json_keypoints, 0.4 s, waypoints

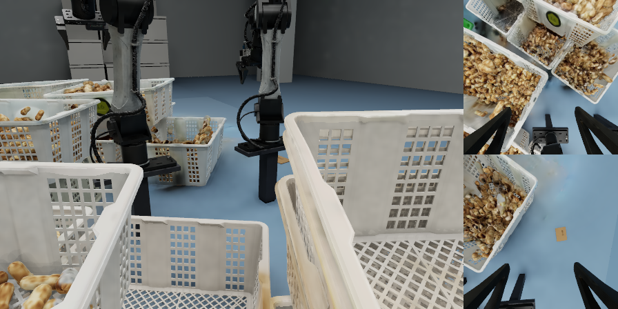R 309 -349 367, 35 -4 -94, -3 -100 3, 94. L 279 255 496, 47 0 -88, 0 -100 0, 94. Camera -765 370 486, 82 -47 -32, -50 -87 0
{"right": {"points": [267.0, -343.8, 479.6, 311.1, -292.0, 365.5, 307.2, -405.8, 369.3]}, "left": {"points": [221.8, 254.8, 602.1, 278.3, 198.1, 496.1, 278.8, 312.1, 496.7]}}

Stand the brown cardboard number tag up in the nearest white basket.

{"right": {"points": [284.8, -441.8, 328.8, 322.1, -384.8, 214.8, 329.4, -498.5, 217.3]}}
